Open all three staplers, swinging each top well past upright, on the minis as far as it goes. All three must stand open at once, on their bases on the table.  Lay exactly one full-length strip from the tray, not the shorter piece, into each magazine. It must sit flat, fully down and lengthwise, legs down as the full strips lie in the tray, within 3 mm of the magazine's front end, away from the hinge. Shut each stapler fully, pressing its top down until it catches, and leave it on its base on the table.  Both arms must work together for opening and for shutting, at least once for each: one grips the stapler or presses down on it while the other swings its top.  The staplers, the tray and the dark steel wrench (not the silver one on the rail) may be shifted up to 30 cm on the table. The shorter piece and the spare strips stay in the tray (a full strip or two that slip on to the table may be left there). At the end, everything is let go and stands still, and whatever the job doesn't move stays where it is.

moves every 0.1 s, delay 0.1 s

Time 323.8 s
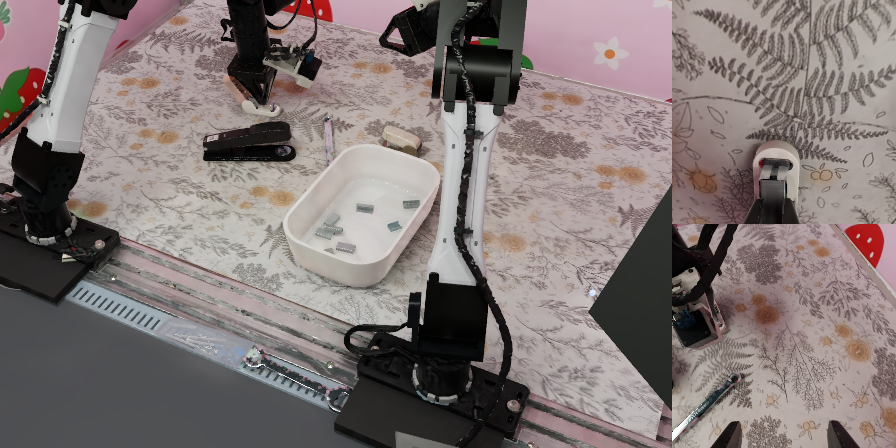C544 R522659520440557557570501572048 L469696530507600505470507405012

L503498503
L503498503
L502499503
L502499502
L501499502
hold
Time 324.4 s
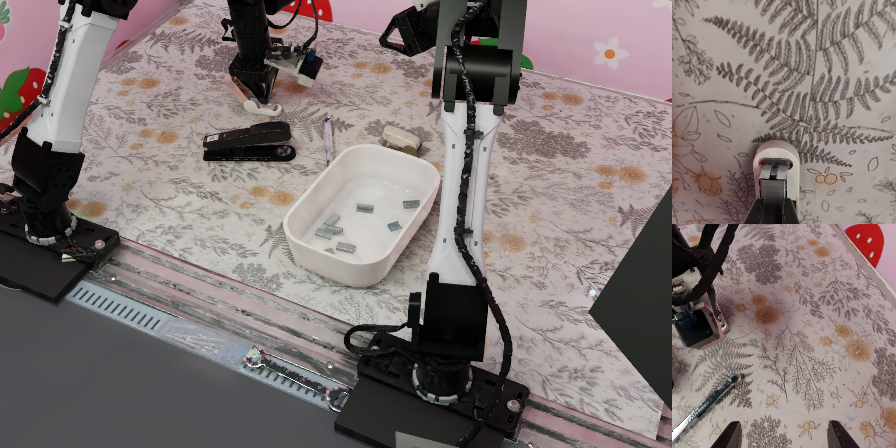C544 R522659520440557557570501572048 L470696531508599506470508405012

hold
hold
hold
L499500500500500500514
L499500500500500500507
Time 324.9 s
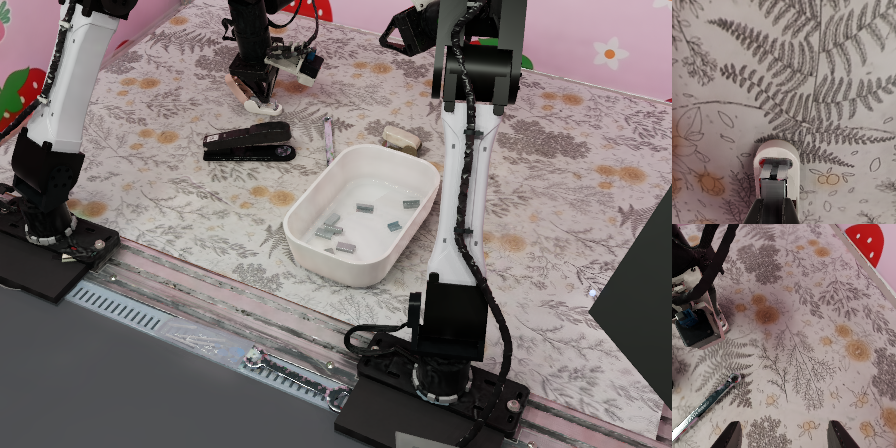C544 R522659520440557557570501572048 L470696531508599506470508405014

hold
hold
R488506506500496501500 L500494500501501499500
R476513512501492501500 L501488501503501498500
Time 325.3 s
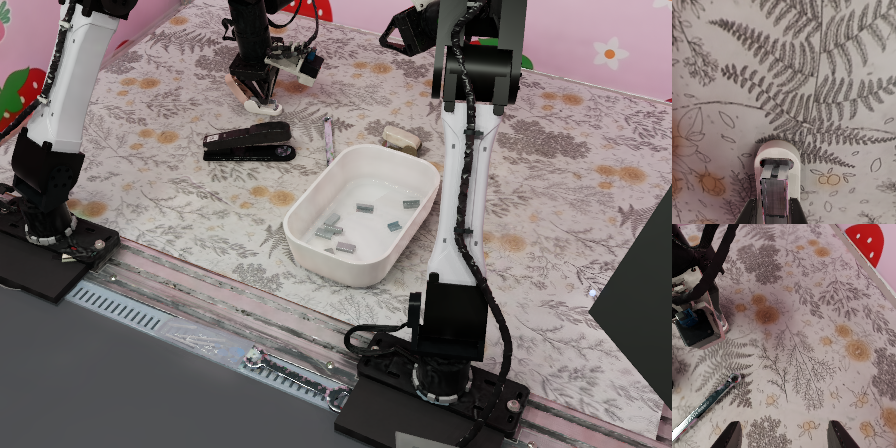C544 R522659521440557557570501572048 L470696531508599506470509405019

R473515512500491501500 L501486501503501498500
R465520509500488502500 L499476505503501495500
R462520507500487502500 L496466508504501492500
R462519508501486503500 L495457510505501489500
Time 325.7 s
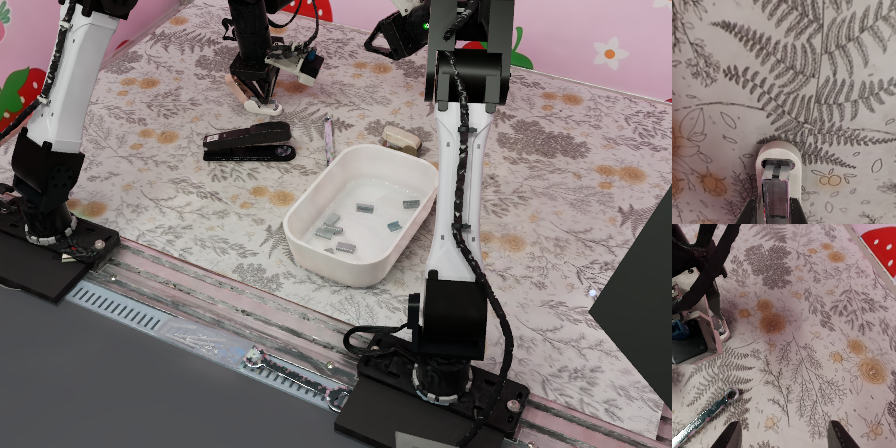C544 R515664526436556553564500577048 L470695531509599506470509405019

R459522506500485503500 L487453512502501486500
R458524503499485503500 L479455512499502484500
R459524500499485503500 L475461509496504484500
R459525496499486503500 L473467502493504484500
